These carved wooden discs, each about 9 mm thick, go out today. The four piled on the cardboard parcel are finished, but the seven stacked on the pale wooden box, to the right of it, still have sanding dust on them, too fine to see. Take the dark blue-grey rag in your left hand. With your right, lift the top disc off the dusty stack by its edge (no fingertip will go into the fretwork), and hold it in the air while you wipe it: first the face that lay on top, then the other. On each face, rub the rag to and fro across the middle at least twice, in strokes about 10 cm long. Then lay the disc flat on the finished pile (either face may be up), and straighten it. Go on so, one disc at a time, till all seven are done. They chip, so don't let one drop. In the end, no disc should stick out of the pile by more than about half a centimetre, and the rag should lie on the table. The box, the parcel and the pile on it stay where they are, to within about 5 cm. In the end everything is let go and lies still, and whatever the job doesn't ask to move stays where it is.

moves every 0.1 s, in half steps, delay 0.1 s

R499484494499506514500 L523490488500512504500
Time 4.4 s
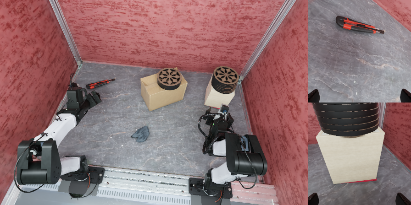C556 R592695373538518591592499461096 L418692387502563578585458532096

R499468488497514528500 L546482474503524508500
R499450490498520540500 L565480462505534514500
R504446496496526547500 L576480455508540515500
R510470497489528551500 L576492455506542518500
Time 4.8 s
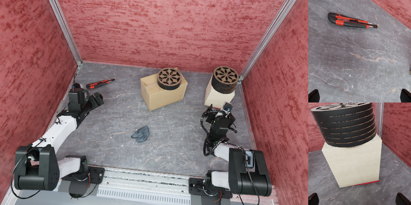C556 R591684372539519590590514458096 L425690383509562578590461521096

R512488495481528552500 L574502455504542518500
R512488497481528554500 L574504455504542520500
R510478499485528554500 L574504455506540518500
R508472499487528553500 L572502455508540517500
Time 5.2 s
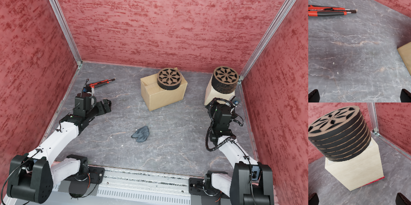C556 R591679375542535584579532447096 L438690376522562575594467500096

R510468499489530551500 L570504455508540517500
R510468501489530551500 L568504457508538519500
R509474505487528551500 L568504457508538519500
R509478505487528551500 L566506457510536519500
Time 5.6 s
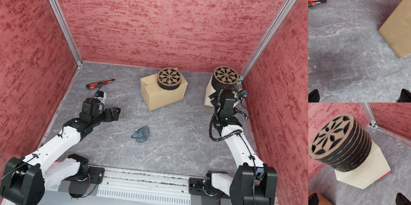C556 R591670378541547578562548438096 L451692368534563570594473478096

R511476505487528553500 L562508460510536519500
R509474507487526553500 L562508460510534519500
R507474509489526553500 L563506464512534517500
R503474510489524553500 L563510464512534517500
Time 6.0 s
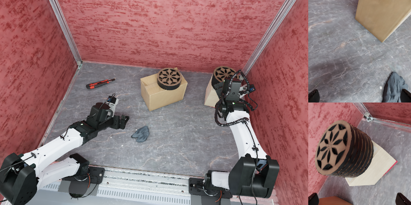C556 R593663382537559572541559430096 L463694360544564563589480458096

R503476510489524553500 L563514466512534517500
R503476512489524553500 L565514468512536517500
R503476514489524553500 L568510471513536515500
R498490502490518539500 L547500485513524509500
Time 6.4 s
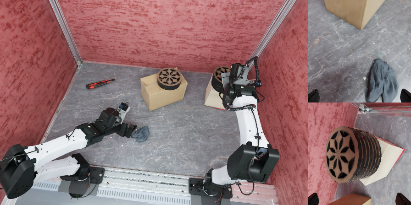C556 R595657387529569567517565426096 L473699353550568553580488441096

R496494500490516537500 L545492492515522507500
R496498500489516533500 L546488494517520504500
R503488510491516533500 L551490491515522505500
R502492504492512525500 L540484500514516501500
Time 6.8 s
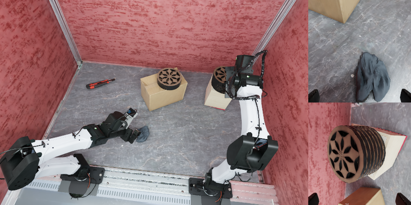C556 R595654390522575563501564423096 L479703348552571547572493431096

R502500498492510523500 L535480507516512498500
R500504498494510519500 L535476509516512496500
R502502502494510519500 L537480505514512499500
R504500504496508517500 L533482507512512499500
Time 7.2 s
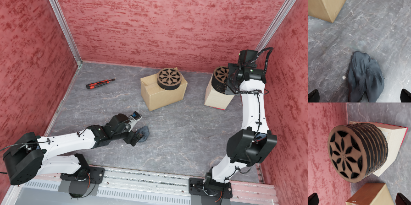C556 R595654392517578560492562422096 L482704347553572545568495427096

R504500504495508515500 L533480507512512497500
R504498502497508512500 L533478509514510495500
R502498504497508512500 L535478505512512495500
R504498502497506510500 L533478505512510495500
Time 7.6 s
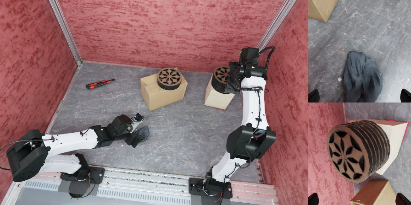C556 R595654393514579559486561422096 L484706346554572544565497424096

R506498499497506508500 L527478507510508495500
R504500496496504504500 L525474510509506493500
R503500494 L521472510509504493500
R503498494 L521472510509504493500
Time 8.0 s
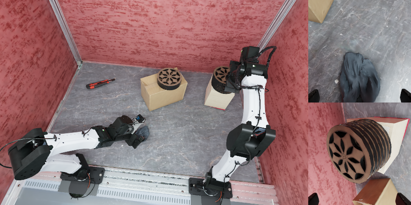C556 R595654394513580559483560422096 L485706345554572543564498423096

R503498494 L521472510509504493500
R504498496 L521472510509504493500
R504500498 L519476508507504493500
L513484507506502495500
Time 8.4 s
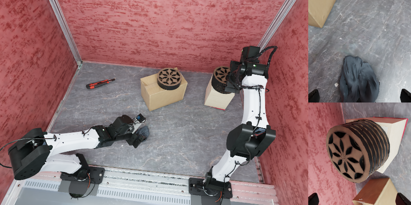C556 R596654393513580558482559422096 L487704346557570544562499422096

L504494504
hold
hold
hold
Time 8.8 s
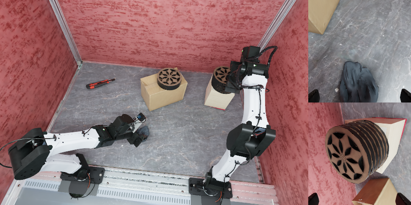C556 R596654393513581557482559421096 L487703347558568545562499421096

R505520512504500500500 L500528502
R508538521506500499500 L500554504
R508538521 L498552502
R506536524510500499500 L492560499
R506526525514500497500 L496548500
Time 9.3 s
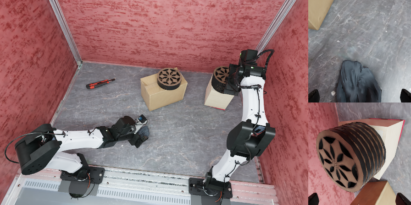C556 R597660395513581557481558421096 L488710347557569544562500421096

R506532524514500497500 L496552502
R506512518514500497500 L492540499
R506498516514500497500 L492532499
R503494514514500497500 L494526499
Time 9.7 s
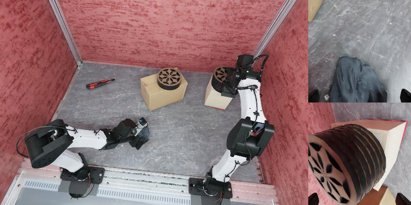C556 R597667397513581558481559422096 L489715348557569545562500421096

R503502508512498497500 L490532497
R500506504510498497500 L487536495
R500500504510498497500 L487530495
R500492504510498497500 L487530495
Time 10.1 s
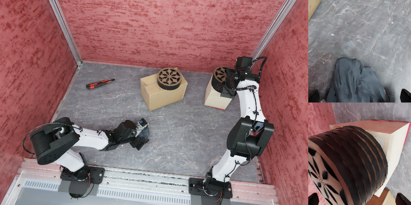C556 R598671398513580558481559422096 L489719348558568545562500421096

R498492504510498497500 L485530493
R498494502510498497500 L485528493
R498494500508498497500 L485524493
R498488500508498497500 L483520492
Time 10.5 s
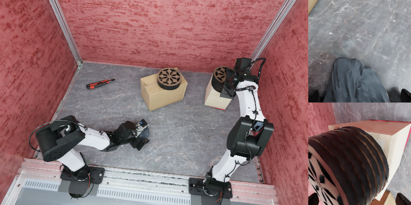C556 R598673399513580558481560422096 L490720349559567546562500421096

R500482500508498497500 L481520490494500505500
R498482500508498497500 L481522490495500507500
R498482498508498497500 L481522490495500507500
R498482498508498497500 L483520488495500507500
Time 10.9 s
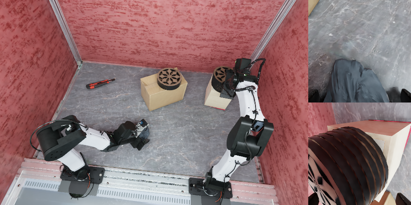C556 R598672399513580559481560423096 L490720349559566546561500421096

R498484498508498497500 L483520490495500507500
R498488498 L483520490495500509500
R500494500 L485520489495500509500
L485520491495500509500
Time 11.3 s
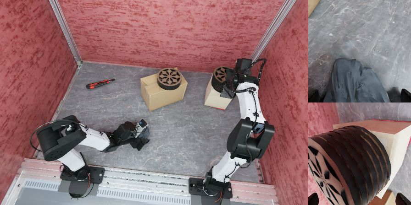C556 R598670399514577562482563425096 L490720349560565546561500421096

L485520491495500509500
L485520491495500509500
L485518491495500509500
L485500491495500509500
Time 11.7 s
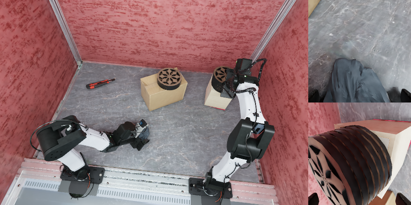C556 R598670399514577562483564425096 L490720348560565546561500421096

L485482491495500509500
L487482491495500507500
L496484498
L507482507
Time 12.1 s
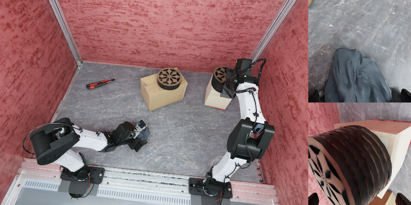C556 R598670399514577562483564425096 L487720346557570544561500421096

L511482509
L511482511
L511482511
L511482509
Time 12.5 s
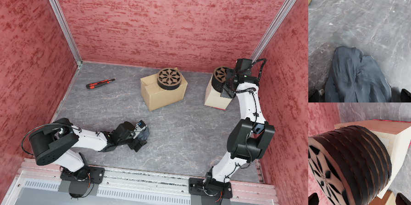C556 R598670399514577562483564425096 L487720346556571543561500421096

L511482509504498496500
L511482509504498496500
L511484509503498494500
L511484509505500493500
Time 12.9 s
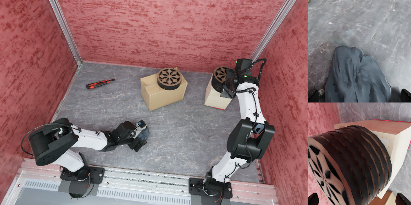C556 R598670399514577562483564425096 L486720346555572542561500421096

L511484509505500493500
L511484507505500493500
L511484507505500493500
L511484507505500493500
L511484507503500494500
L509486507503500494500
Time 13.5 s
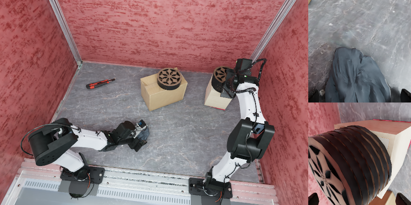C556 R598670399514577562483564425096 L487719346556571543561500421096

L507490505
L504494504
hold
hold
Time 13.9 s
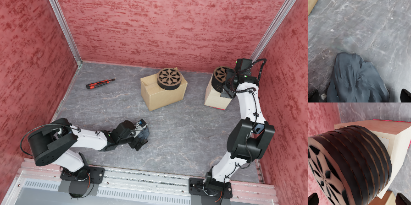C556 R598670399514577562483564425096 L488718347558569544561500421096

hold
hold
hold
R497524494494502503500 L500502500500500500460
R493548487490502503500 L500502500500500500460
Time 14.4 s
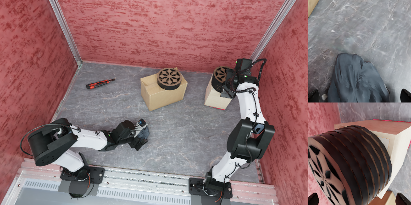C556 R598671398514577562483563424096 L488718347558569544561500421079

R492554481486502503500 L500502500500500500460
R492544479486502503500 L500502498500500500460
R488530459488500503500 L500502498500500500460
R482530435488502503500 L500502500500500500460
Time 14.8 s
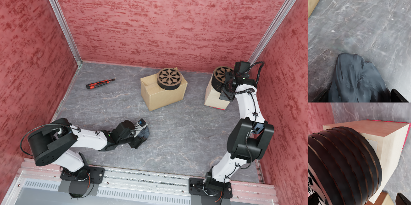C556 R598675397513578561482562424096 L488718347558569544561500421073

R476530414486502503500
R475528406484502504500
R482514439490502503500 L500472500
R491500469494500503500 L498444500
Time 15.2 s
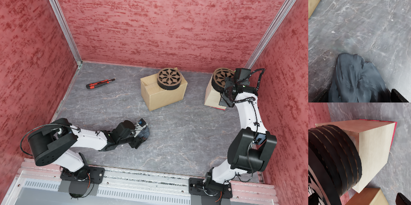C556 R595675386513578561482562424096 L488718347558569544561500421073

R497488492498500500500 L498418500
R498478500508500499500 L494418501
R498468502518502496500 L485440493493500511490
R498458504525502494500 L477462490489502515490
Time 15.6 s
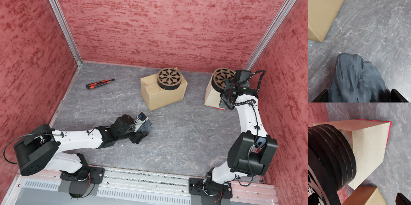C556 R595674385513578561482563424096 L490701350561563547562499421073

R501452508533500493500 L477464488489502515490
R504450518539502490500 L479448490491502513490
R504452522543502490500 L481434492493504511490
R504452526543500490500 L483426494495504511490
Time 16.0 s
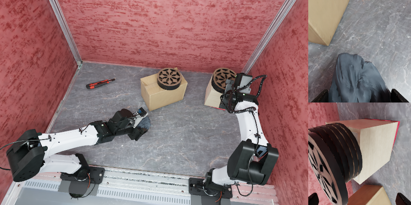C556 R594671384516569571485573433096 L489691350560566546562499421073

R507450527547500489493 L481426492495504511490
R507448529549502489493 L479430488493506513490
R505450528549500489500 L477432488493506513490
R505448530551500489492 L477430490493504511490
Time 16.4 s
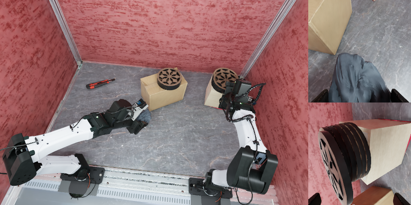C556 R595670385518556581488583445090 L489676351560565546561499421073

R505448530553500489492 L477428488493506511490
R505448528553500489500 L479430488493506511490
R505446528555500489492 L479428490493506511490
R504444526557500488492 L481434490493506511490
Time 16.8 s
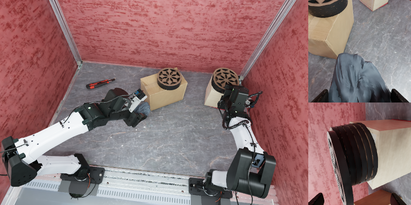C556 R595671387520541589491591460079 L488660352561564546560499420074

R504442526557500488495 L481442492491506513490
R504446524557500488492 L483446492489506513490
R504450524557500488492 L483444492489506513490
R504458522553500489495 L483448490489504513490
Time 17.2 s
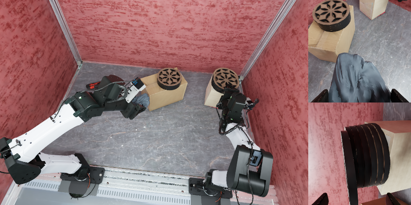C556 R595671389522522595496598479068 L487646353562564545559500420074

R502456518545500492500 L485472487491504513490
R502452516538500494487 L485484487489504513490
R501456514528500495487 L485492489489504513490
R501470514520500498493 L489486493491504511490
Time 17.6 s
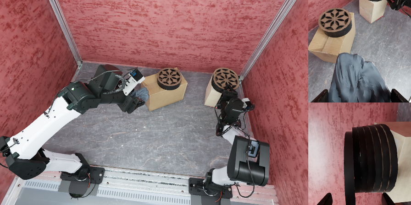C556 R596669391522508597499600492055 L486637353561566544559500419074

R501486512514500499500 L489486493493504509490
R501492510512500501500 L491492491493504509490
R501492510510500501500 L491498493493504509490
R501492508510500501500 L493500493493504509490
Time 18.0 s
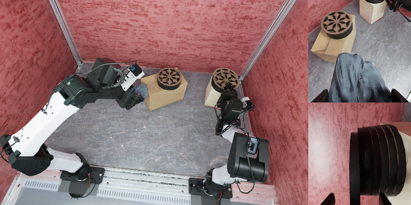C556 R596670392522506597500600494055 L485633353561566544559500419074

R501492508508500501500 L493500493493504509490
R501494508508500501500 L493498495493504509490
R501494508508500501500 L493498495495504507490
R501494506508500501500 L493506493495504507490
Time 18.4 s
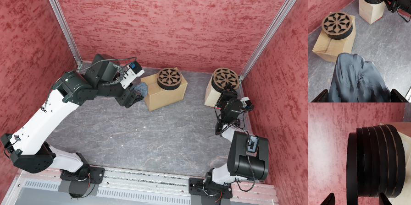C556 R596670392522505597500600495055 L485630354561567543558500419074

R499490506508500501500 L495512492495504507490
R498488504508500501500 L497514492495502507490
R498490504508500501500 L497512494495502507490
R500490504508500501500 L497512494495502507490
